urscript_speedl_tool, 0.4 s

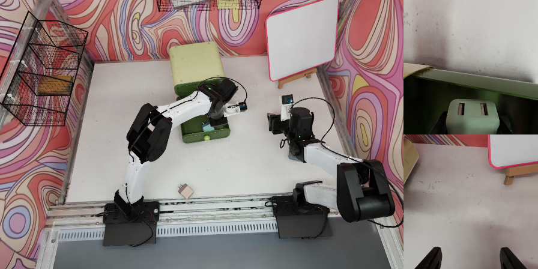R 280 832 534, -15 50 85, 98 1 17, 58. L 50 869 547, 13 94 32, 18 30 -94, 41. Camera 933, -2 88 47, 100 2 0

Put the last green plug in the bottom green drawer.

speedl(in_tool([0.000, 0.000, 0.000, 0.00, 0.00, 0.00]), a=5) # right
rq_move(97) # right
speedl(in_tool([0.001, -0.001, -0.004, 0.00, 0.00, 0.00]), a=5) # left
rq_move(186) # left
